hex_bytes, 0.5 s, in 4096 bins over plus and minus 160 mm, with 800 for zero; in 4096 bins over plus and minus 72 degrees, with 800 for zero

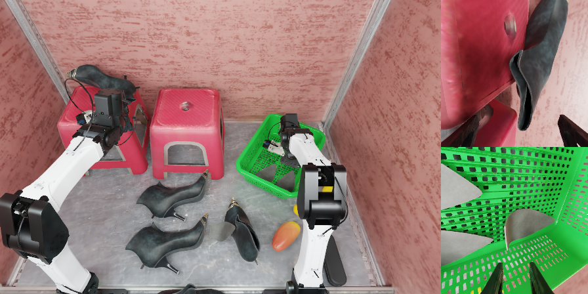R 296 802 597, 34 88 34, 39 -46 80, 27. L -329 583 644, -22 38 90, -8 -93 37, 89. Camera 891, 1 78 63, 100 -1 0

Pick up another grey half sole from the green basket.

80D8128167E47FD80DB9780080080080080080010A
